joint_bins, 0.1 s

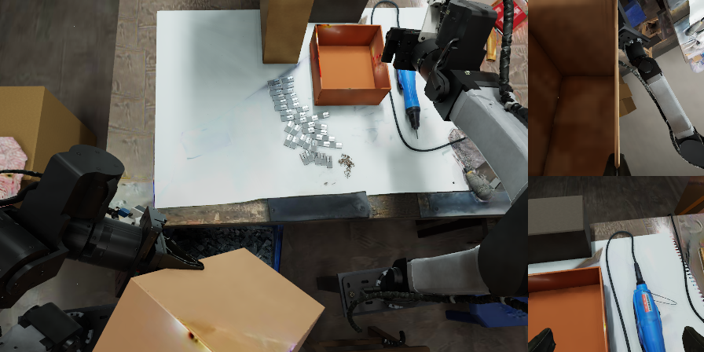R joints -9 93 63 -5 3 1, 466 -392 170, 80 -18 -57, -21 -98 2, 93. L joints -43 63 57 -54 53 -99, 82 52 235, -32 -79 -52, 73 -56 39, 2. Camera 61 -12 727, 27 -9 -96, -12 -99 6

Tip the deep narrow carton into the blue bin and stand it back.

128 128 128 128 128 128 255 123 133 144 119 115 133 0
